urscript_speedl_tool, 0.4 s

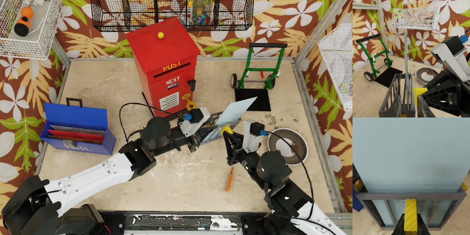R 153 647 266, -48 22 85, 85 34 39, 12. L 95 583 272, 91 11 41, 41 0 -91, 22. Camera 855, -1 89 45, 100 2 0

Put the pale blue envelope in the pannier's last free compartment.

speedl(in_tool([0.000, 0.000, 0.000, 0.00, 0.00, 0.00]), a=5) # right
rq_move(254) # right
speedl(in_tool([0.000, 0.002, 0.026, -0.01, 0.01, 0.00]), a=5) # left
rq_move(194) # left
